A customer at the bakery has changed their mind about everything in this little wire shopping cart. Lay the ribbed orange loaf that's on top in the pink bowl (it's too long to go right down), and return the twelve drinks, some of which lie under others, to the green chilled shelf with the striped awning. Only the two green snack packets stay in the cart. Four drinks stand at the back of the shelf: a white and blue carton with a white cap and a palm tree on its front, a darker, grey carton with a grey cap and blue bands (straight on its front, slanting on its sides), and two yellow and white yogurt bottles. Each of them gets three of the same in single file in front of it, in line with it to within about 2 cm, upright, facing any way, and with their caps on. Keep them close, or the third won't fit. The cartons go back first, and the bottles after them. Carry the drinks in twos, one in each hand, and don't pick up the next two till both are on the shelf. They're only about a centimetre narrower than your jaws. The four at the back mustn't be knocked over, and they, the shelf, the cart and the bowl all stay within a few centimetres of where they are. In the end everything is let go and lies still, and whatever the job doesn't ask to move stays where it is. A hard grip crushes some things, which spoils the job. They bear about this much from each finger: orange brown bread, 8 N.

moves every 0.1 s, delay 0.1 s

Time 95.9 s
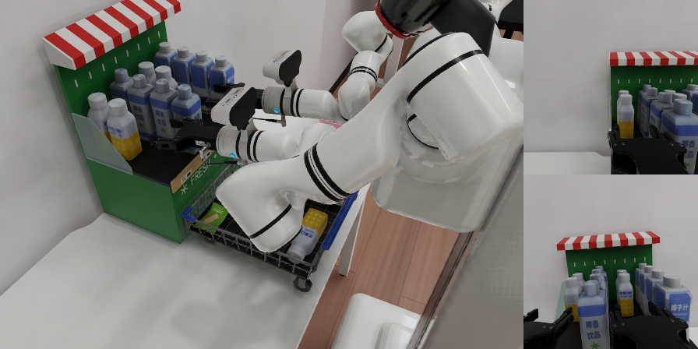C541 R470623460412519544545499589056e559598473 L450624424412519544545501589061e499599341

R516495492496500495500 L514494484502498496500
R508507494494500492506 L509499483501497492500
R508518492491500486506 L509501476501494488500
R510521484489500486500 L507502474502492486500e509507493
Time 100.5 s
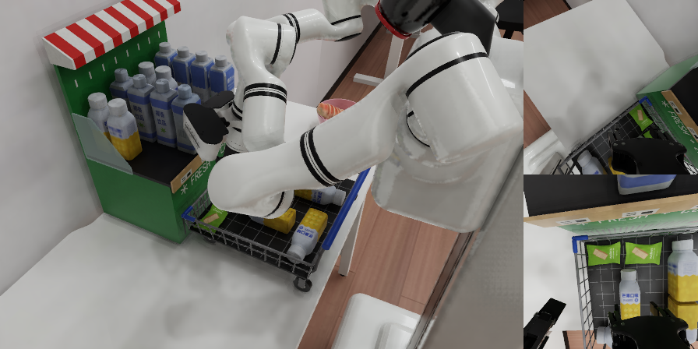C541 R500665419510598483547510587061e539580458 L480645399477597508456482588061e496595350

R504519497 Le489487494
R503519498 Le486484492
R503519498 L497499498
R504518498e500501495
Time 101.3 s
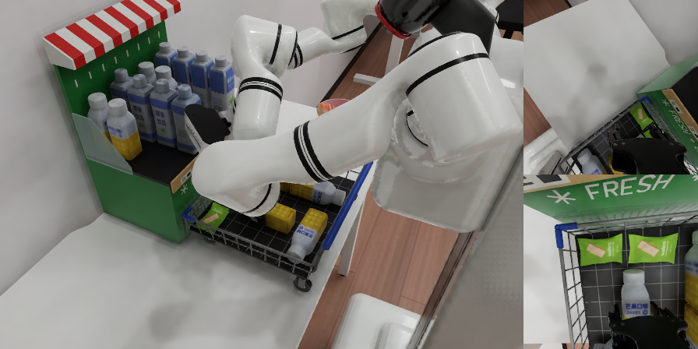C541 R502678417510598483548510587061e540584455 L480645399477597508457482588061e492590347

R501502499501500499460
R501500498500500500460
R502500499500500500460
R501501501500500500460
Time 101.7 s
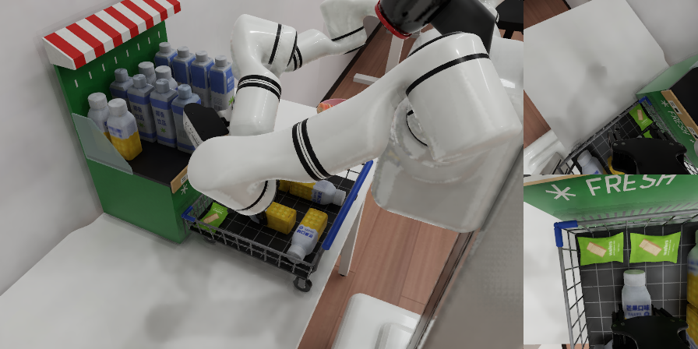C541 R502678417511598484548509587047e540584454 L480645399477597508456482588061e491588346

R500500501500500500460
R500495501
R500490501
R500486500
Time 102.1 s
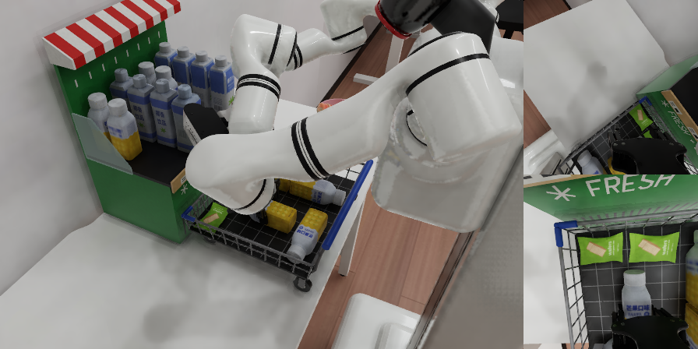C541 R502677417511598484548509587047e539583455 L480645399477597508456482588061e490587346

R501485499 Le493488498
R501488498 Le491486497
R500490498e496490505
R500491498e496489504
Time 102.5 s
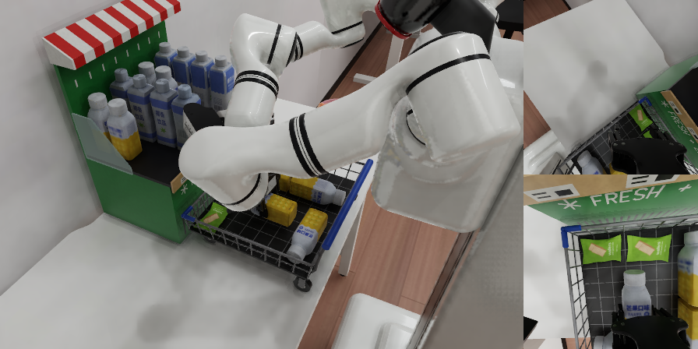C541 R503672417511598484548509587046e539581458 L480645399477597508457482588061e488585345

R499491500
R500492499 Le493488498
R501492498 Le493486498
R501492498
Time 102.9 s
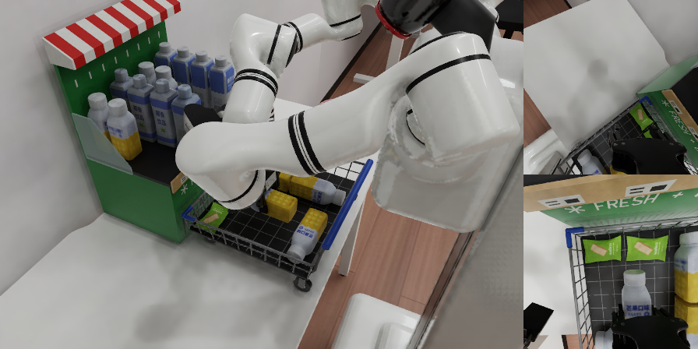C541 R502669418511598484548509587046e538579459 L480645399477597508457482588061e488583345

R501493498
R501496498
R501498498
R501499498
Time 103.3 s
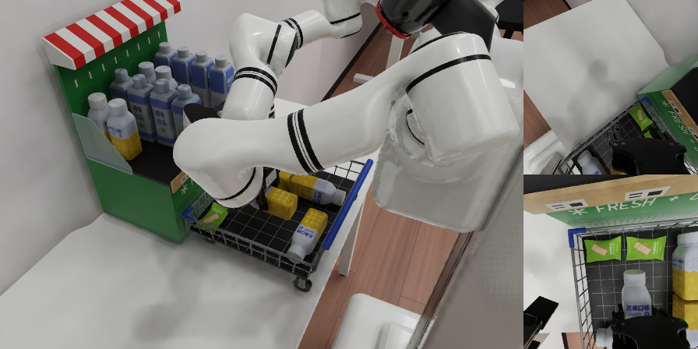C541 R502667418511598484548509587046e538578460 L480645399477597508456482588061e487582344

hold
hold
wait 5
R499498503501500502490 L503501503501497499500
R497497506501499505490 L506502505503494498500
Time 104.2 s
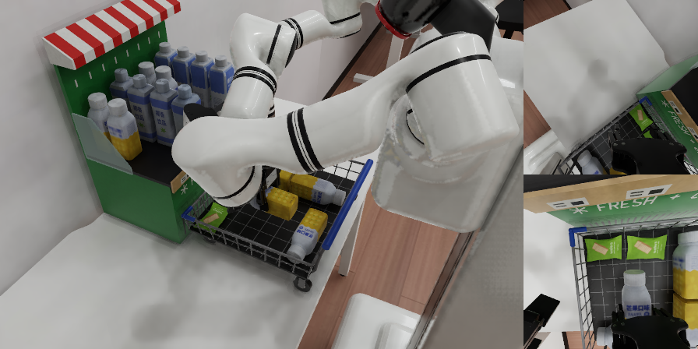C541 R502667417510598484548510587046e538578461 L480645399477597508454482587061e487582344

R496496510502498508490 L510503508506491496500
R495495511503498510490 L512503510508487495500
R495493512503496511490 L514504512509485494500e504508498
R494493514503496512490 L515505513509485493500e505508497
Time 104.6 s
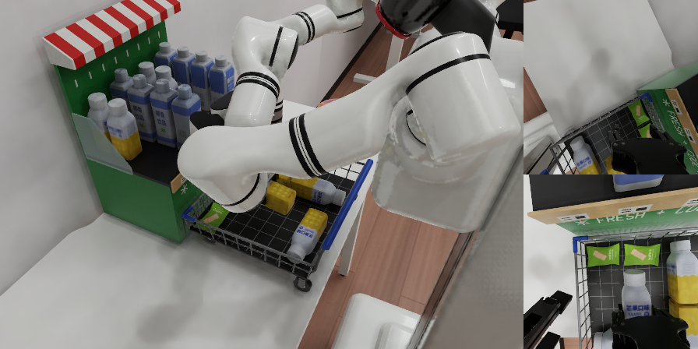C541 R501664421498599488544512589046e541578469 L485646403481597515438477575061e489586344

R493492515504497513490 L515505512508485493500
R494492515504496514490 L515504513508485493500
R494491514504495514490 L515504514508485492500
R494491515504496514490 L515505514507484492500
